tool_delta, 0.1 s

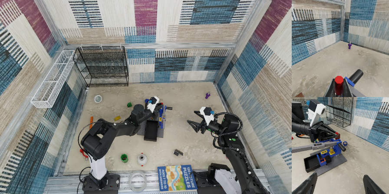R 248 689 394, -74 21 64, 66 2 75, 73. L 81 721 501, 79 7 61, 61 0 -79, 11. Camera 915, -2 79 62, 100 2 0

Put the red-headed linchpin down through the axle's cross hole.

R500500500500500500501 L504500500500502501524
